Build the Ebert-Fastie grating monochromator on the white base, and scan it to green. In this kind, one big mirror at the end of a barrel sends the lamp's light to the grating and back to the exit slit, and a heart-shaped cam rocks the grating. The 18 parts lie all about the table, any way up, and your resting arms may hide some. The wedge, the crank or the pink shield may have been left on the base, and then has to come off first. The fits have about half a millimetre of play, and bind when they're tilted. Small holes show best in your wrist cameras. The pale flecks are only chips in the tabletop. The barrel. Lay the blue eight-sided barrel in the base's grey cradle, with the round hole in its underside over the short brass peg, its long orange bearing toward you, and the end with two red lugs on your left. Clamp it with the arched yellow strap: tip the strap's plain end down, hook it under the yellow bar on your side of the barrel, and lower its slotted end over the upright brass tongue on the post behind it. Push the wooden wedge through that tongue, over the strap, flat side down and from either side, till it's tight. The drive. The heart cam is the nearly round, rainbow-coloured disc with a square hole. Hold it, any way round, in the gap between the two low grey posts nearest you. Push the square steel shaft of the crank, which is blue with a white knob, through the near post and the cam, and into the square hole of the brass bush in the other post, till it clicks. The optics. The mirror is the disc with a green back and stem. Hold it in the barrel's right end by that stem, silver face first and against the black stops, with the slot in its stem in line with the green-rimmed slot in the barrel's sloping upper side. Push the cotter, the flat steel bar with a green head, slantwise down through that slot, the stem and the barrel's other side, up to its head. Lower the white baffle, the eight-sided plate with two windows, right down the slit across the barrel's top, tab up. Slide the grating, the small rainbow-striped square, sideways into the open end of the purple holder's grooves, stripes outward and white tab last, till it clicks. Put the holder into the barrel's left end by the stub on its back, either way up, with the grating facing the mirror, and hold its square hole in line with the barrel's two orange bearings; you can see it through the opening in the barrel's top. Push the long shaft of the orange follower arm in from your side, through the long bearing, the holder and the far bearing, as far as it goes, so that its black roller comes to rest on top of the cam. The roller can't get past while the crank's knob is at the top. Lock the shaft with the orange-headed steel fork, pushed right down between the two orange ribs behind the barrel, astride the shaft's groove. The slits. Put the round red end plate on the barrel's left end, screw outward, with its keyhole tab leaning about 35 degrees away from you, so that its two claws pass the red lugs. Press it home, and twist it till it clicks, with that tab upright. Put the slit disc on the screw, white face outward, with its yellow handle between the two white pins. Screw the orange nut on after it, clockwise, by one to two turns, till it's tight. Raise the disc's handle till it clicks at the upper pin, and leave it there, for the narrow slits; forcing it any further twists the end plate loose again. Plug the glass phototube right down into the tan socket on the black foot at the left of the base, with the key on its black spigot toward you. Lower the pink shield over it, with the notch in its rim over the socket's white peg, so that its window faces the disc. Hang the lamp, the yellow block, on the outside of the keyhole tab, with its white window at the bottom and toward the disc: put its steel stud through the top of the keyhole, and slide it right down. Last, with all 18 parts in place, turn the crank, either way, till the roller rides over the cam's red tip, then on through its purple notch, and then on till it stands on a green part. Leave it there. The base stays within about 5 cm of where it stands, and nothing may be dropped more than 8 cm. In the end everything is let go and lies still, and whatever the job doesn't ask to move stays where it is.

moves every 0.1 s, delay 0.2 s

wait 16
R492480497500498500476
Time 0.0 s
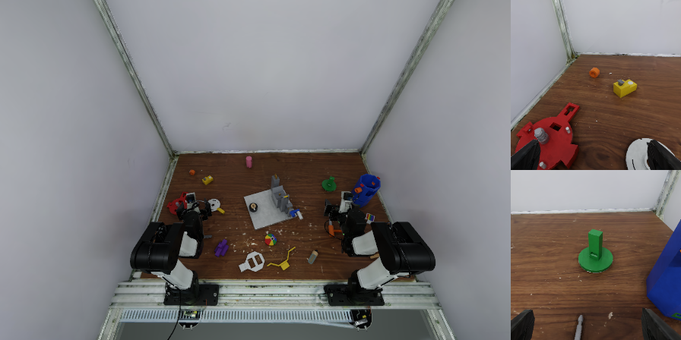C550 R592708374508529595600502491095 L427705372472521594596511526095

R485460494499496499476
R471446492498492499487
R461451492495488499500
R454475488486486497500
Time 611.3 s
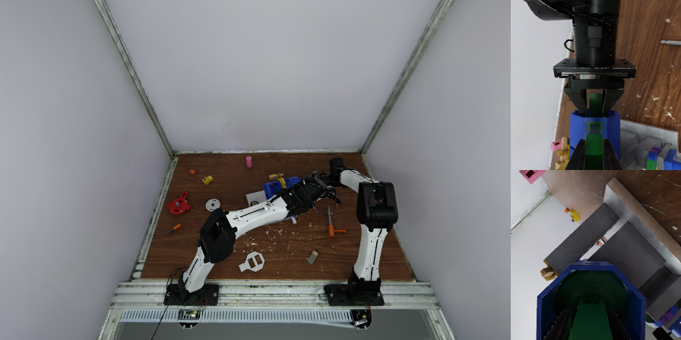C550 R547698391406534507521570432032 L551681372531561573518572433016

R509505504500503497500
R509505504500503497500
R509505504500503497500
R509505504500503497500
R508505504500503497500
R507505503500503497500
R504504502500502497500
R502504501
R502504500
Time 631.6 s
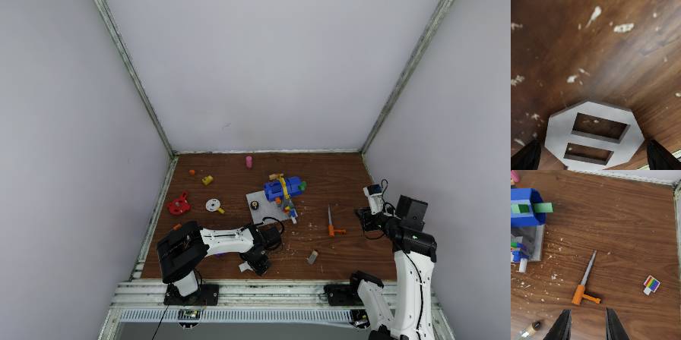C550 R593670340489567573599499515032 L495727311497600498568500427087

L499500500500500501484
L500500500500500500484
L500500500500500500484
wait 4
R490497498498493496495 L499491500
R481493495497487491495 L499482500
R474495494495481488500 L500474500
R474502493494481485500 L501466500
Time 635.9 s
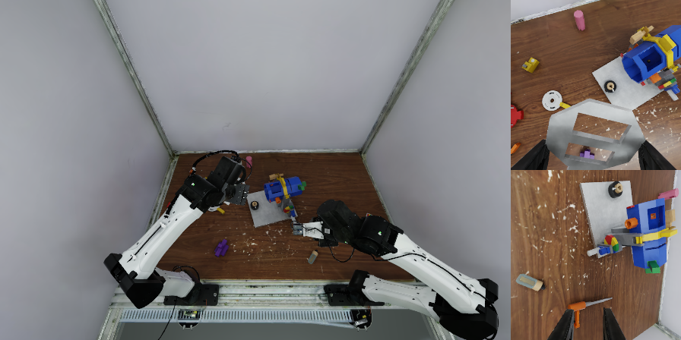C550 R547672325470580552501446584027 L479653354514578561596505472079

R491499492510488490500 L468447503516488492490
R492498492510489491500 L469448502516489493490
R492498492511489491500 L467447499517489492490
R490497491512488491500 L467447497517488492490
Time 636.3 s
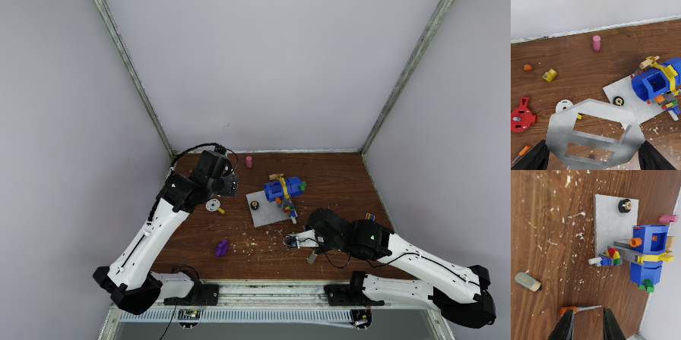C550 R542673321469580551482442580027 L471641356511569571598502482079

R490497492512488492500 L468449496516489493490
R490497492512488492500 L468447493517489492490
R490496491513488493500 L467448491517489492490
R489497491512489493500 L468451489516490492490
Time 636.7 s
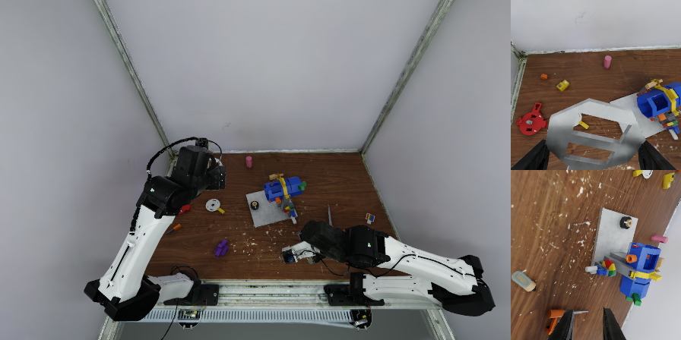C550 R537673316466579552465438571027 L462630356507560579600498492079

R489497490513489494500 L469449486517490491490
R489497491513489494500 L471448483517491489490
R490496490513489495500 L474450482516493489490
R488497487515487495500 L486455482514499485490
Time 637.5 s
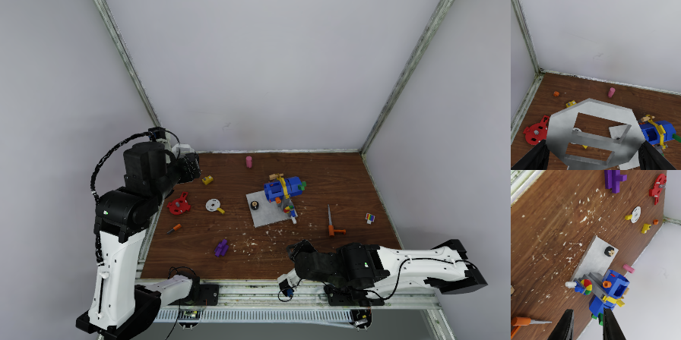C550 R527671304455572553439432541027 L448610351505543590598480504079

R484520514511495497500 L544512504493520483490
R488516518508500499500 L534510504494515487490
R493509514506501500500 L534509504494514488490
R497504507504500500500 L535510503494514488490
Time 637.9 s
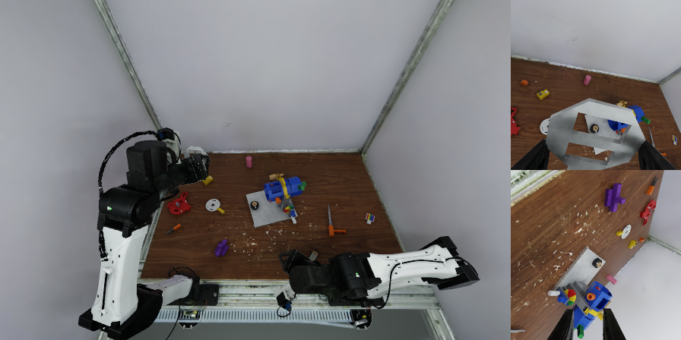C550 R521676302450568553432431524027 L458614351526549583594466491079

R500503505504501500500 L531506500496512489490
R503505504503501499500 L533508500495512489490
R504506504503501498500 L535509501494513488490
R505506504503502498500 L532506501495511489490
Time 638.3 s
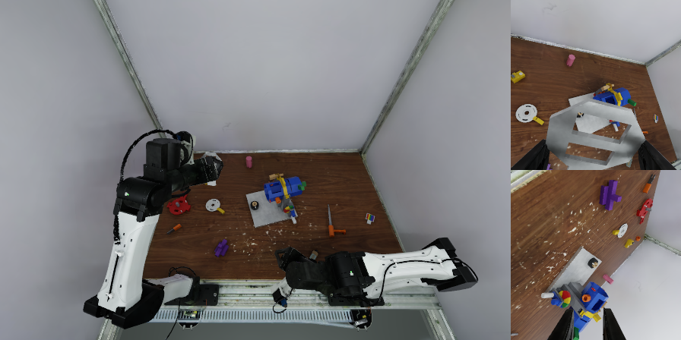C550 R519676303449566554433430522027 L466622353539557572589457486079

R505506504503502498500 L533509501494512489490
R505506504503502498500 L535509500494512488490
R505506505503502498500 L532507499495511489490
R505506505503502498500 L533509498494510489490
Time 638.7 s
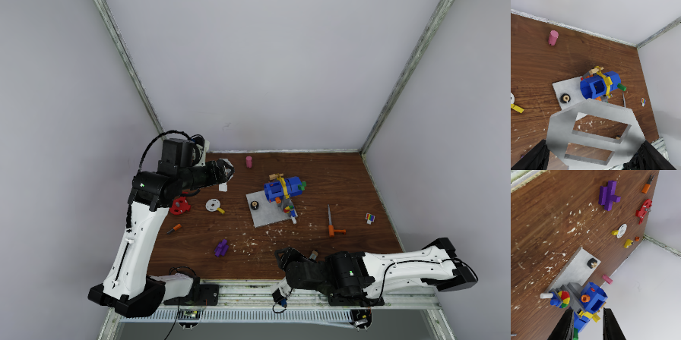C550 R519676303448566554433429522027 L475630352550563560584448484079

R506506505503502498500 L535511496492510489490
R506506505502502498500 L532509496493509489490
R506507505502503498500 L532512495492509490490
R506507505502502498500 L532514493491509490490
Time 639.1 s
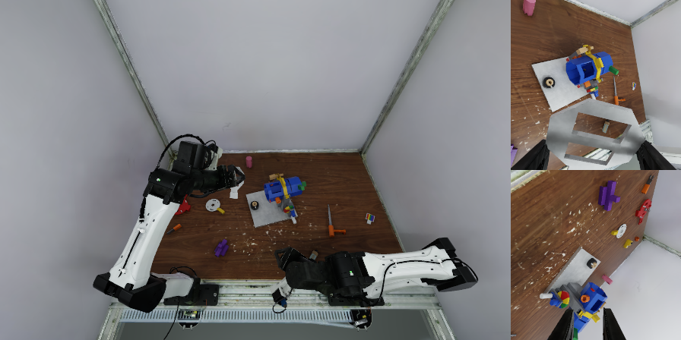C550 R518676303448566554433429522027 L484638351559567545579441484079

R505506504502502498500 L531512492492509490490
R505507504502502498500 L531515491491508490490
R505506503502502498500 L532516490490508490490
R505506503502502498500 L530514489490508491490
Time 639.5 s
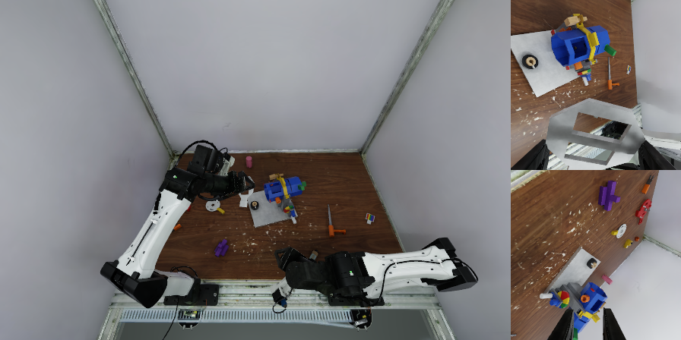C550 R518676303448566554433429522027 L491647348566569530575435488079

R506506504502502498500 L530516488489507492490
R506506504502502498500 L529518486489506492490
R505506504502502498500 L528519484489506493490
R505506504502502498500 L527520482488505494490
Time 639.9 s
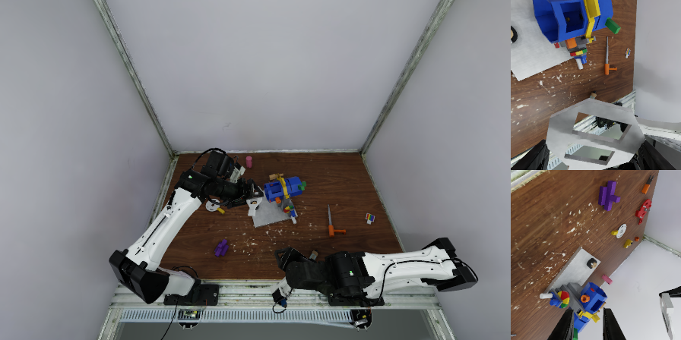C550 R518676303448566554433429522027 L499656343570570514572430494079

R506506504502502498500 L526521482488505494490
R506506504502502498500 L524521481489504495490
R505506504502502498500 L522523481488504496490
R505507504502502498500 L522523480489503496490
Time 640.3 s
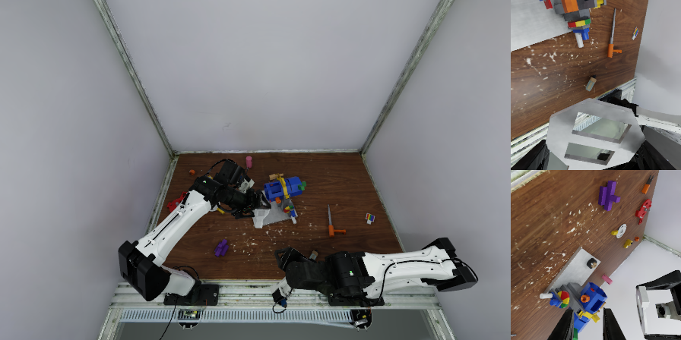C550 R518676303448566554433429522027 L505667336570571499571430502079

R505506504502502498500 L520518483490502496490
R505506503502502498500 L517516484492502497490
R505506503502502498500 L515512487494501497490
R505506504502502498500 L512511488495501497490
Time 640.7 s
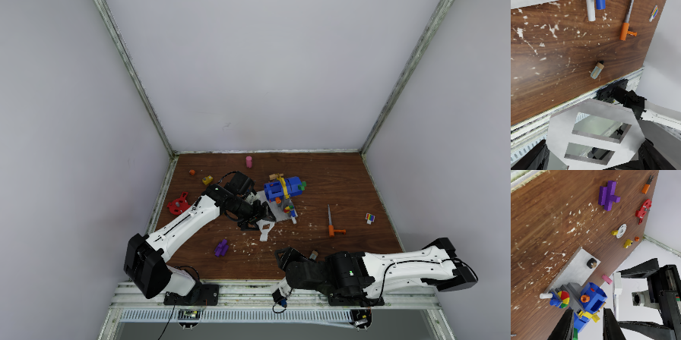C550 R518676303448566554433429522027 L509677329568572486573432510079

R506506504502502498500 L510505492496500497490
R506506504502502498500 L509503494497500496490
R505506504502502498500 L509502495498500496490
R506506504502502498500 L509504493498501497490
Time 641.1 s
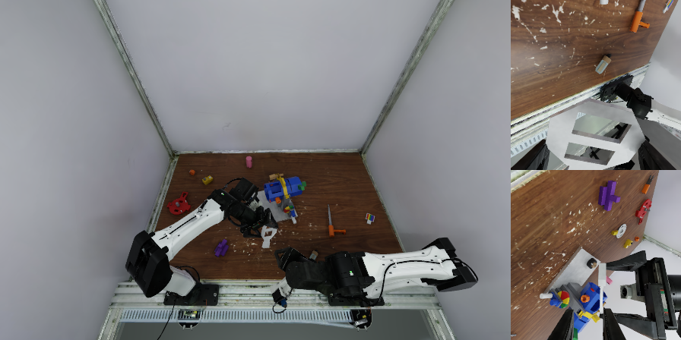C550 R518676303448566554433429522027 L511683326567572482574434514079

R505506504502502498500 L509502493498501497490
R505506504502502498500 L509500494498501497490
R505506504502502498500 L508501495498501497490
R505506503502502498500 L507502494498501497490
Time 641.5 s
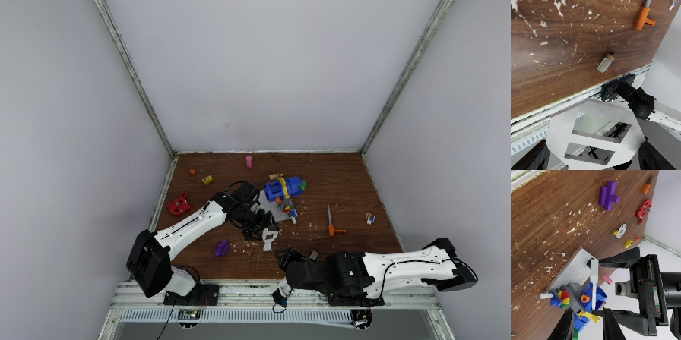C550 R518676303448566554433429522027 L512686324566572479575435516079

R505506503502502498500 L507501494498501497490
R505506504502502498500 L506499496499501497490
R505506504502502498500 L507496498500501496490
R505506504502502498500 L506495499500501496490
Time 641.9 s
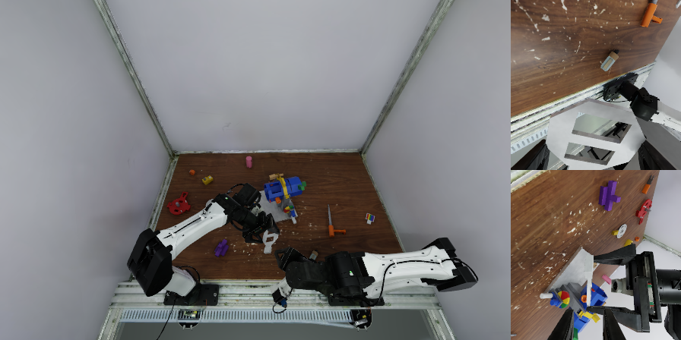C550 R519676303448566554432430522027 L512688322566572478575437517079

R505505504502502498500 L506495498500501496490
R505505504502502498500 L505495498500501496490
R505505504502502498500 L505495498500501496490
R505505503502502498500 L505495498500501496490
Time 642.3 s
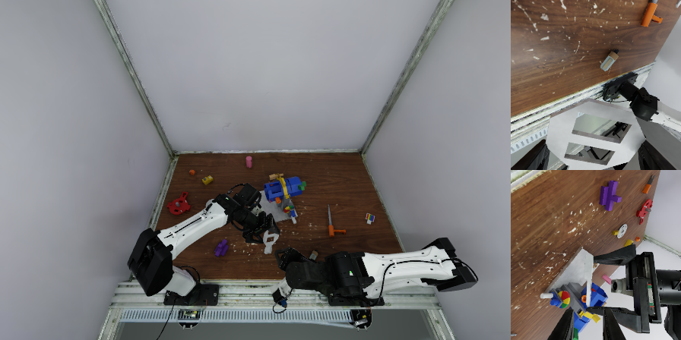C550 R519676303449566554432430522027 L513688322566572477575437518079

R505504504502502498500 L505494499500501496490
R505505504502502498500 L505494499501501497490
R505505504502502498500 L505494499501501497490
R505505504502502498500 L505494499501501497490
R505505504502502498500 L505494499501501497490
R505505504502502498500 L505494499501501497490
R505504503502502498500 L504495500501500497490
R505505503502502498500 L504495500500500497490
R504504503502502499500 L503496500
R504504504502502499500 L502496499
R504503504502502499500 L501497500
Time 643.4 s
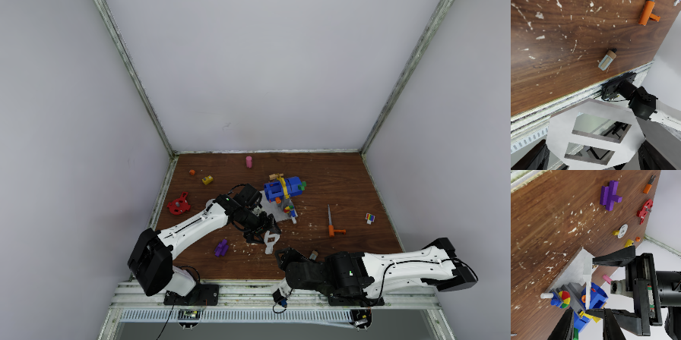C550 R519677303449567554432430522027 L514687322567571477574436517079

R504501504502502499500 L501497500
R503501504502502499500 L501497500
R503501504502502499500 L501497500
R503501504502502499500 L501497500
R503501504502502499500 L501497500
R503501504502502499500 L501497500
R503501503 L500498500
R503501502 L500498500
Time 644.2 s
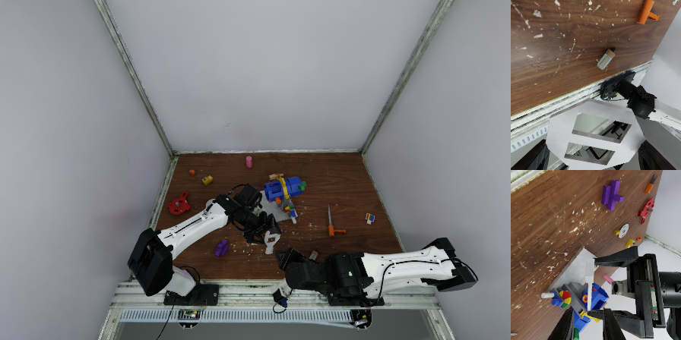C550 R519677304449567555432430522027 L514687322567570477574435518079

R502502501 L500498500
R502502501
R502502501
R502502501
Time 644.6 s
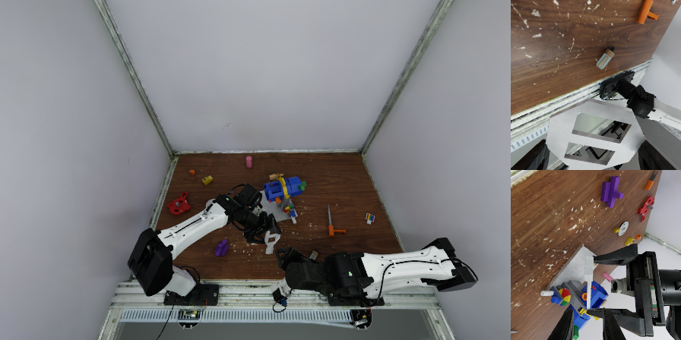C550 R519677304450566556432430521027 L514687322568570477574435517079

R502502500
R502502500
R502502500
R502502501
R502502500
R499506503
R496510506500501500500
R493513509
R489512510
R490506505
R489504503499498503500
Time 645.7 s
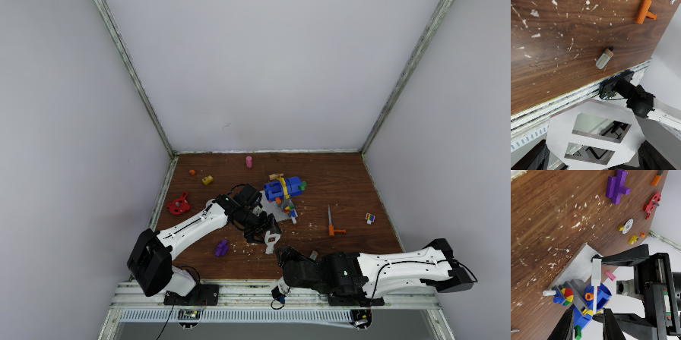C550 R519680307453566558431431522027 L514687322568570477573434517079

R490504502498497503500
R490506503498498502500
R490507502498498502500
R490506500499497502500
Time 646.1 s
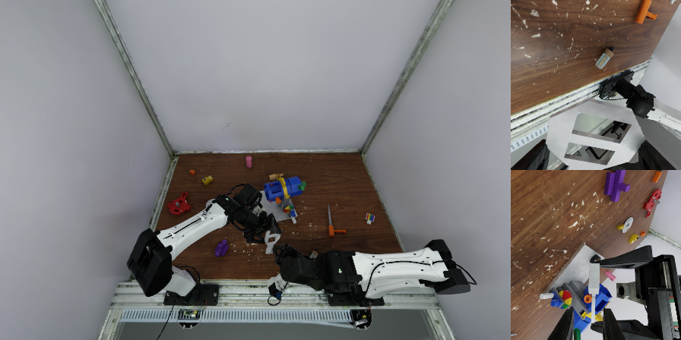C550 R518682309452566559432430523027 L514687322568570477573434517079

R491506501499497501500
R491505502499497501500
R492504501498498501500
R493503499498498502500
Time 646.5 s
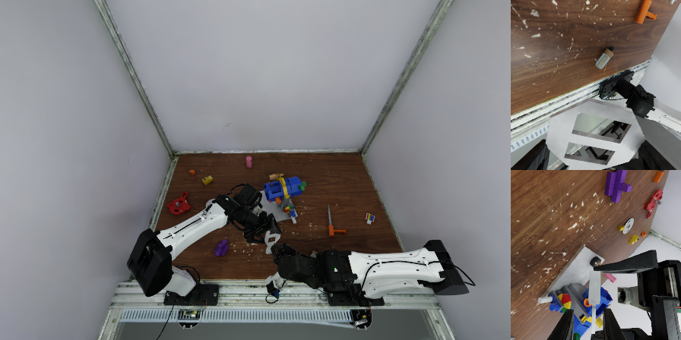C550 R516684310452566558432430522027 L514687322568570477573434517079

R495502498498497502500
R496501498498498501500
R497501498
R496500497
